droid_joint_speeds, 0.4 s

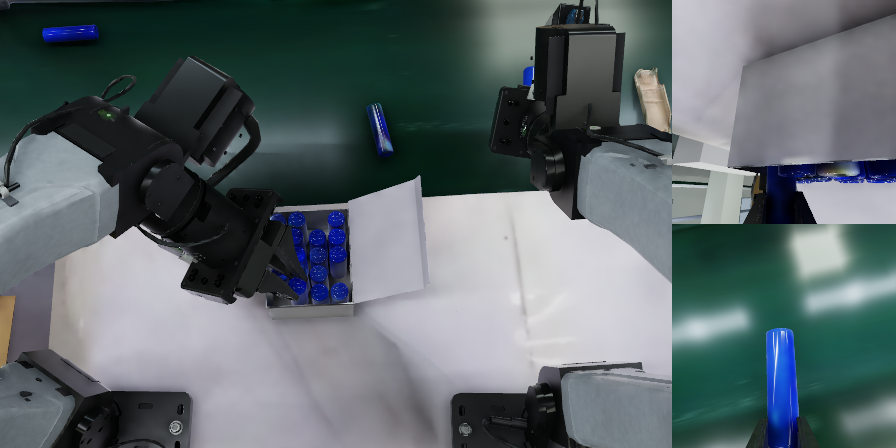R joints 4 81 32 -3 8 10, 332 -229 42, 62 -9 -78, -16 -99 -1, 17. L joints -32 75 43 -51 38 -103, 127 26 86, -25 -57 -78, 93 -38 -2, 17. Camera -21 -26 685, 33 2 -94, 1 -100 -2

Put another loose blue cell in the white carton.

[0.52, 0.17, 0.98, -1.54, 0.07, 0.68, 0.96, 0.03, 0.01, 0.13, -0.16, -0.09, 0.03, 0.59]
